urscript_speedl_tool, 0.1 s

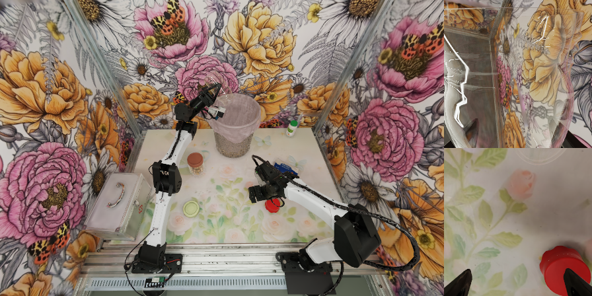R 167 819 367, -17 96 23, 96 12 24, 95. L -27 468 711, 74 -52 42, -17 46 87, 71. Camera 909, -1 78 62, 100 1 0

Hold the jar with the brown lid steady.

speedl(in_tool([0.071, -0.108, 0.055, 0.23, 0.40, -0.28]), a=5) # right
rq_move(1) # right
speedl(in_tool([-0.003, 0.004, -0.002, 0.00, 0.00, 0.00]), a=5) # left
rq_move(106) # left
